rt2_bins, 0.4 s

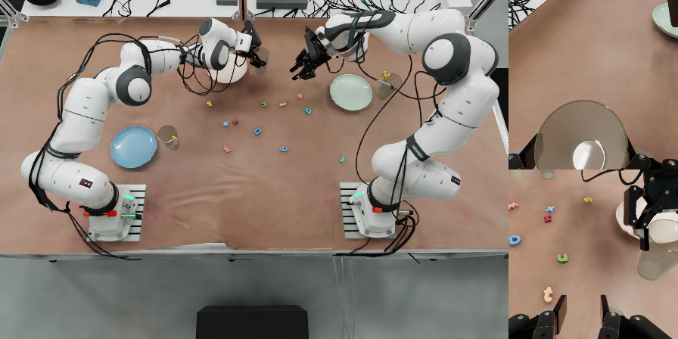R 546 -224 118, -12 70 -71, 99 17 0, 41. L 667 -85 83, 22 -64 -73, -94 -33 0, 84. Camera -276 -23 1193, 33 -2 -94, -2 -100 1

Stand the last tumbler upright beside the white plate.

0 128 128 128 128 128 128 140 127 129 129 130 130 128 0
